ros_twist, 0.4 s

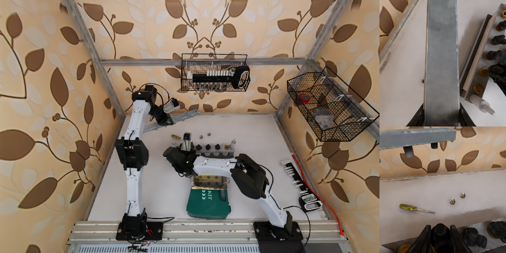R 386 84 148, 94 -20 -28, -20 -98 2, 26. L 482 186 223, 22 -52 -82, -91 -42 3, 38. Camera -144 71 879, 67 1 -75, 0 -100 -1

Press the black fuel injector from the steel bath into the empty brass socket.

right_twist: {linear: {x: -0.003, y: -0.004, z: -0.027}, angular: {x: 0.00, y: 0.00, z: 0.00}}
right_gripper: {position: 0.000}
left_twist: {linear: {x: 0.000, y: 0.000, z: 0.000}, angular: {x: 0.00, y: 0.00, z: 0.00}}
left_gripper: {position: 0.000}
